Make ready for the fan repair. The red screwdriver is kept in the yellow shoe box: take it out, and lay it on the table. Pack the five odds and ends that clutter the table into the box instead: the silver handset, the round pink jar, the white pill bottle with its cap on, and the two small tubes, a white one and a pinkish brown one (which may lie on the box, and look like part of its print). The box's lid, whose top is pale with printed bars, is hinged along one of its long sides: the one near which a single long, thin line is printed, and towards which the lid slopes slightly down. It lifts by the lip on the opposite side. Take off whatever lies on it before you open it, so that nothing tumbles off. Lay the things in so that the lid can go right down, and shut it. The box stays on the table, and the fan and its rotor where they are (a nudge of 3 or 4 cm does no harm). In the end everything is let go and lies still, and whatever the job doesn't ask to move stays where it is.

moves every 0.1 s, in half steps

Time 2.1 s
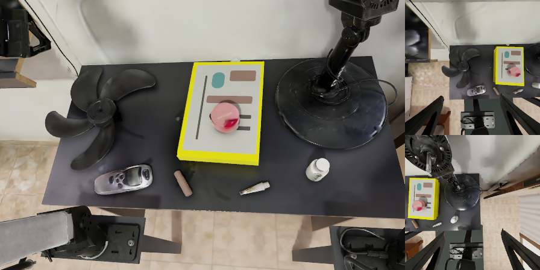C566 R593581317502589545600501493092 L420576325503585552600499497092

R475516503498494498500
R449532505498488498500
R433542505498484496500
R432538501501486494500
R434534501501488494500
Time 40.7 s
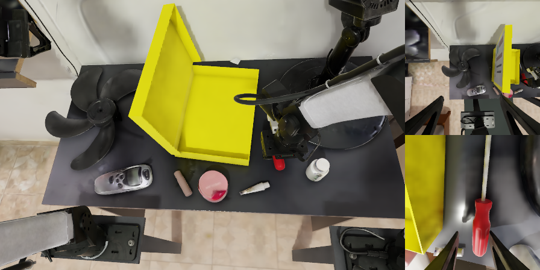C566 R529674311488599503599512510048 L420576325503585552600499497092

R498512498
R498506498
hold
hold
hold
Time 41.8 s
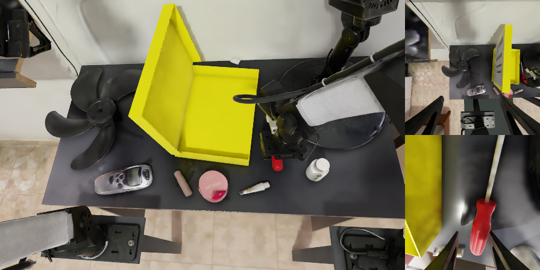C566 R529675310488599499599512510048 L420576325503585552600499497092

R496436518
R500414516508500505500
R495412513511494507500
R484420514515490510500
R474436501517480510500
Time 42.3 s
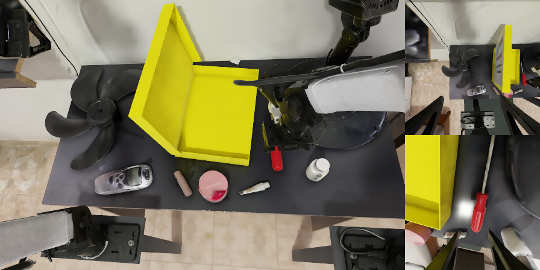C566 R530663312488599499599512512048 L420576325503585552600499497092

R467444486517472510500
R455448473519464510506
R448454458519456508506
R444468444519454506512
R444480440522454504510
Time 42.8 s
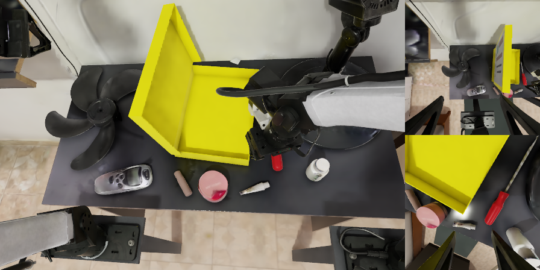C566 R521656307482598505593515534058 L420576325503585552600499497092

R444488442524456505514
R445492446524458503509
R447496452526458501514
R444500456528458501510
R469500472520472498505
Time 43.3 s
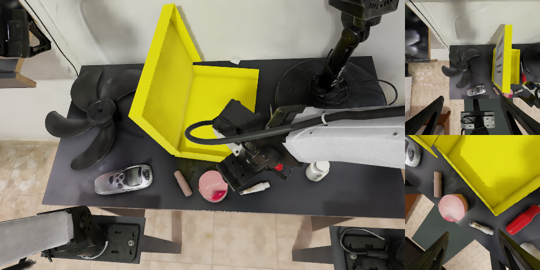C566 R505655295473596511575514565081 L420576325503585552600499497092

R477508475519474496510
R474512477519476496509
R469514474521474496500
R482514480515482496500
R485510488515486496500
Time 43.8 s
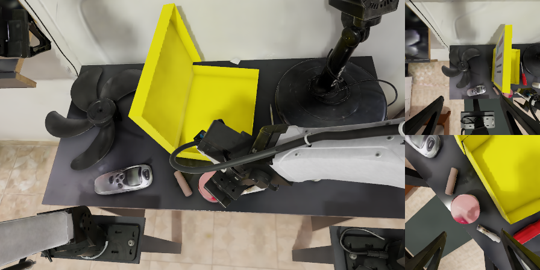C566 R499657291471595514564509576090 L420576325503585552600499497092

R485508492514488498500
R483506488514486498500
R483504490514488498500
R483502494512490497500
R482502496512490499500
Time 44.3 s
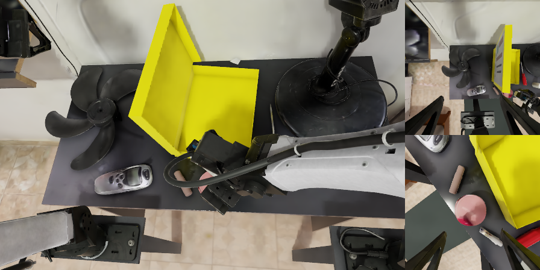C566 R496658288471595515558505581090 L420576325503585552600499497092

R480500498512490501500
R478498496514490502500
R484498498512494501500
R488496501510496501500
R491494505508500501500
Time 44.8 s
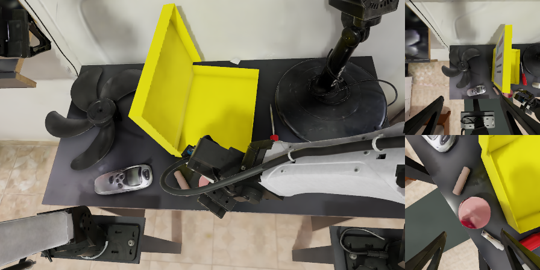C566 R494659287470594517555503584090 L420576325503585552600499497092

R493494505508500501500
R493494505508500501500
R494496503508500501500
R494496503
R496496502
hold
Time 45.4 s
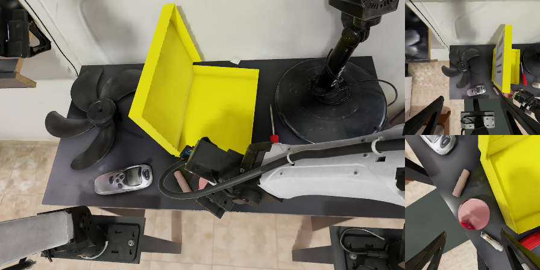C566 R494659287470593520554500584090 L420576325503585552600499497092

hold
hold
hold
R494528503
R489556509
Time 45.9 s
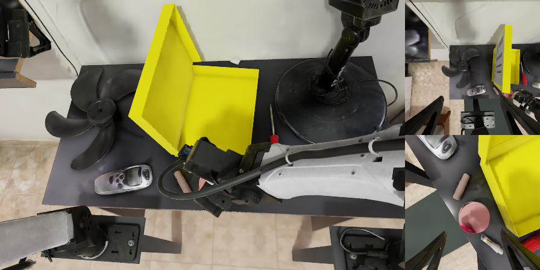C566 R491660288467592521554500584090 L420576325503585552600499497092

R497574506
R501576506495500491500
R495568510497500494500
R491552509
R493538507
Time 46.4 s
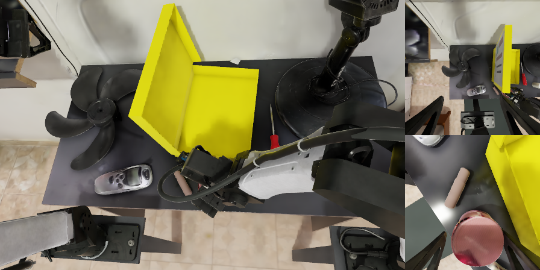C566 R489673290469593520554499584090 L420576325503585552600499497092

R499520506498498498495
R502512504498498498495
R504506502498500498494
R506506503498500498494
R508508501498500498494
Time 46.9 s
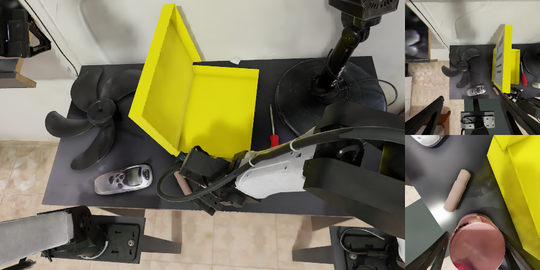C566 R488674290469593521554499584081 L420576325503585552600499497092

R508508501498500498494
R508508501496500498494
R508506501498500498494
R506504501498500500494
R504504498498500500494
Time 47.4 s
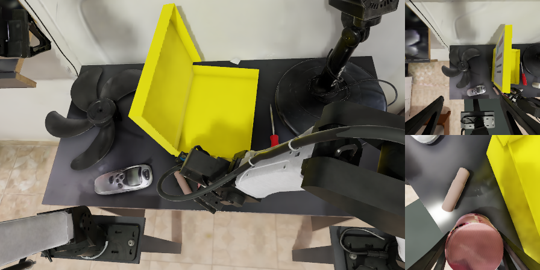C566 R488674290470593520554499584074 L420576325503585552600499497092

R504504498498500500495
R504504498498500500495
R504488500498500500507
R506472499
R504444500
R500416502
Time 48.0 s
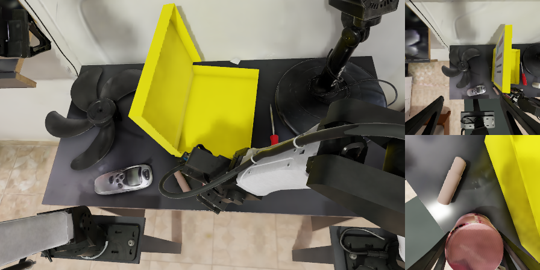C566 R492673289475595518554498584074 L420576325503585552600499497092

R481418506505500509500
R465428510506500517500
R467448509506500515500
R477462504505500511500
R479464504505500511500
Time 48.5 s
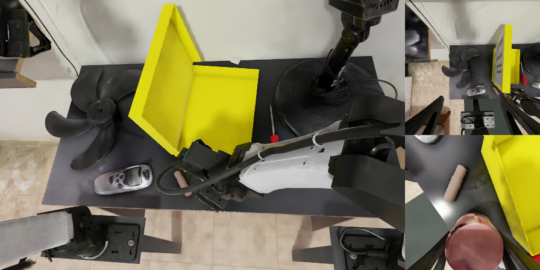C566 R491668290474595518554499584074 L420576325503585552600499497092

R479464504505500511500
R482466502503500508500
R484476500501500506500
R490488501
R496498500
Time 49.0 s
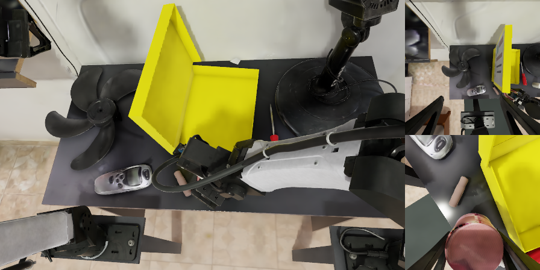C566 R489664291470593520554499584074 L420576325503585552600499497092

hold
hold
R502486504
R505472513
R505458531
R505450551
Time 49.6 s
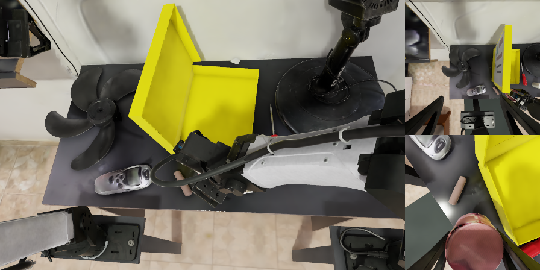C566 R490660293472594519555499583074 L420576325503585552600499497092

R511458570504496502500
R514468578504494502500
R514476574502492500500
R516484574500490500500
R516492576500490500500
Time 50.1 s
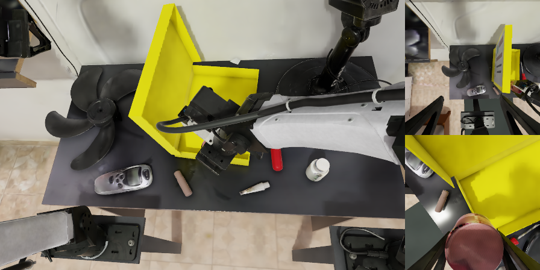C566 R493652309470593522557499582074 L420576325503585552600499497092

R518502578500488498500
R522516577496488496500
R524528575495488493500
R524532575494488495500
R522532575494488495500
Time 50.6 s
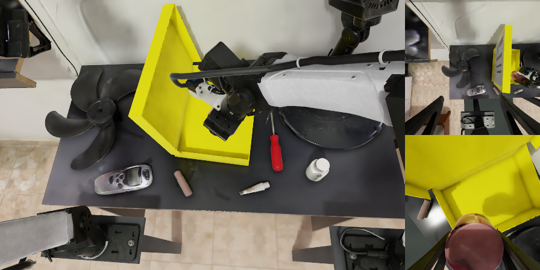C566 R497649327469592523556498583074 L420576325503585552600499497092

R520532575494488495500
R520534575494488495500
R520538575496488498500
R522542575494488497500
R522544573494490497500
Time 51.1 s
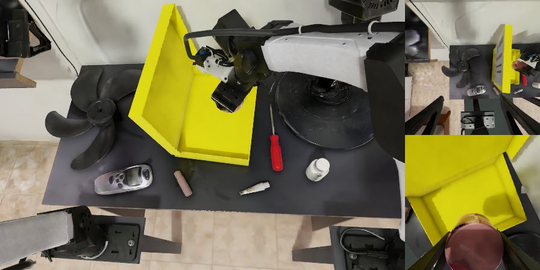C566 R501650345469592523554497584074 L420576325503585552600499497092

R522554573494488497500
R523562571494488497500
R517560546492488497500
R515566532492490497500
R511570525492490499500
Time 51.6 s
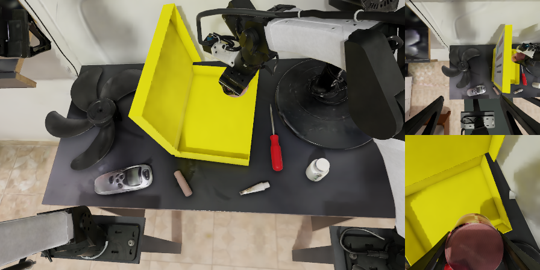C566 R504654358470593522552496586074 L420576325503585552600499497092

R508576521494490499500
R511580513492492499500
R510584503492494499500
R505580494494494499500
R507576489494496499500
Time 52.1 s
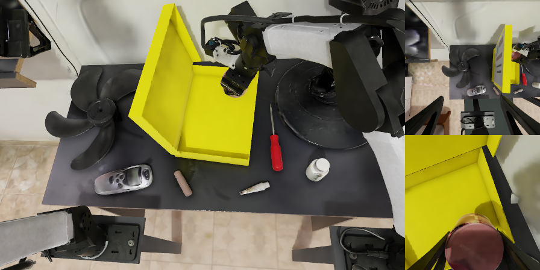C566 R504662363468592523550495587074 L420576325503585552600499497092

R512578479490496497500
R517586472486496497500
R517584472487496495500
R517578470487496495500
R517574472486496497500
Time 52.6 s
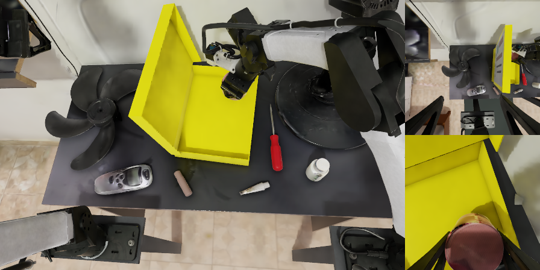C566 R505666363468592524550495587074 L420576325503585552600499497092

R512568479486496497515
R510564485486496497515
R505560490488496497508
R505554492490496497500
R507548491490498497500
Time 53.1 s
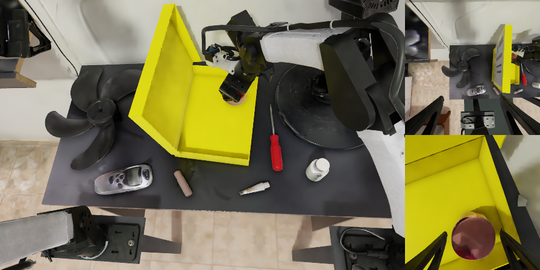C566 R504668363467592523549496587088 L420576325503585552600499497092

R510548485488498497500
R512550485488498497500
R512552485488498497500
R510552485490498497500
R512546485490498497500
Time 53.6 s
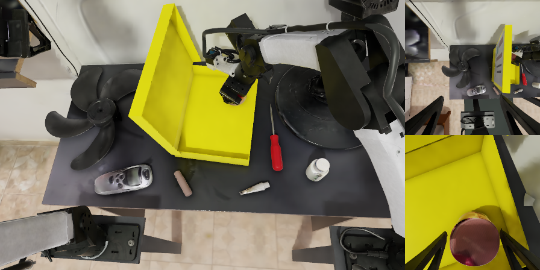C566 R504671363468592521549497587088 L420576325503585552600499497092

R507526491494498497500
R505510494
R502504496
hold
hold
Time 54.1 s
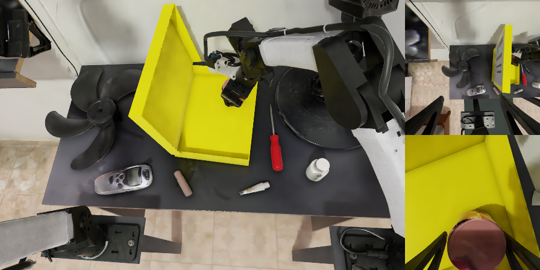C566 R505674362469593518548499587088 L420576325503585552600499497092

hold
hold
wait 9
R495482508
R491462513
R488430519
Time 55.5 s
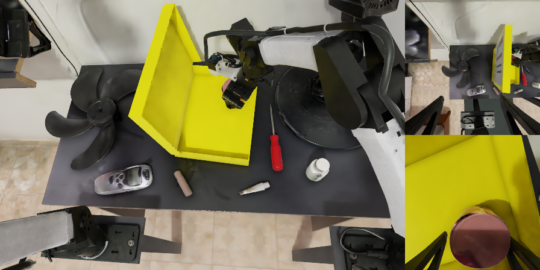C566 R506673360471595514548501588088 L420576325503585552600499497092

R485402525508500505500
R488406515510496505500
R487400513513494505500
R486394497516486504500
R490390481516480502500
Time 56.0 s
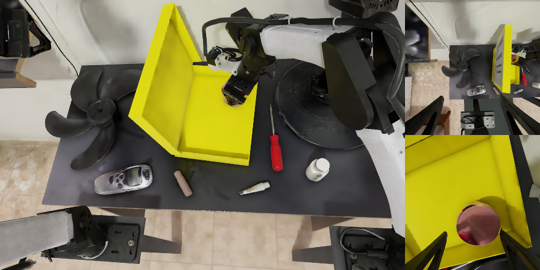C566 R507665358473596511546503589088 L420576325503585552600499497092

R497406455516474500495
R501426436513470495495
R497444431513468495493
R497454431513468495493
R502460430515468496493
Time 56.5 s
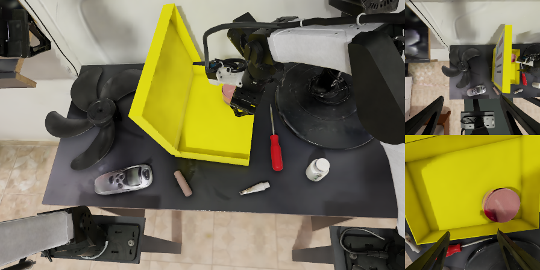C566 R510659343475596506530502595077 L420576325503585552600499497092

R504460428515468496493
R499460456514476498493
R499464456514476498493
R500470448514474498493
R504474430513470495493
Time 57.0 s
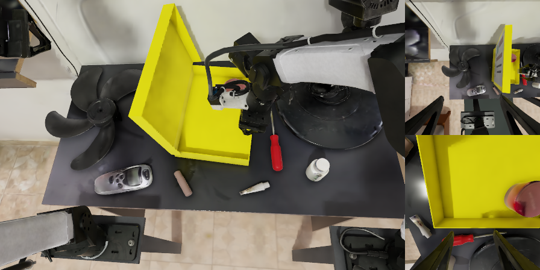C566 R513659328478597502514501599064 L420576325503585552600499497092

R495470453512476497493
R497472455512476499493
R502478448512474497493
R504482430510470497493
R497480453512476499494
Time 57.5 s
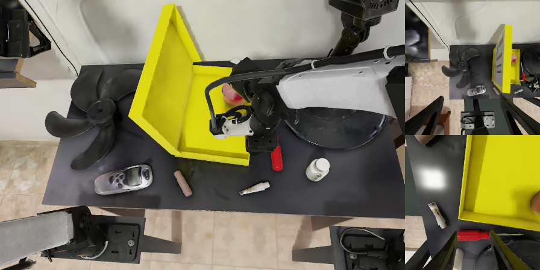C566 R515660313481598498497501600051 L420576325503585552600499497092

R497480455512476501500
R500484448510474499500
R501488434508470499500
R495484453510476501500
R496484463510480501500
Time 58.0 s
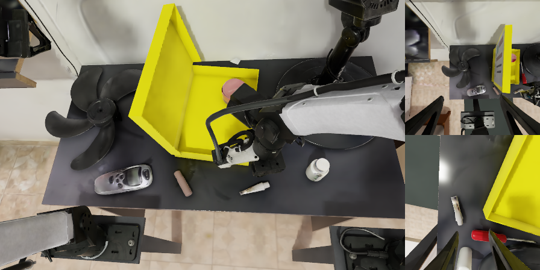C566 R517661301484599495482503598049 L420576325503585552600499497092

R495484471510482503500
R495484471510482503500
R492484477510484503500
R492482481510486503500
R491482487510488505500
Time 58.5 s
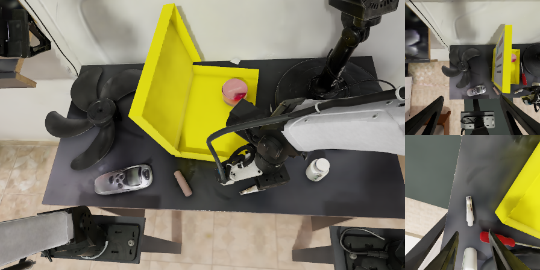C566 R518662293486599493473503596049 L420576325503585552600499497092

R491482491510490505500
R491482493510492505500
R489484491510492505500
R491484491510492505500
R490482497510492505500
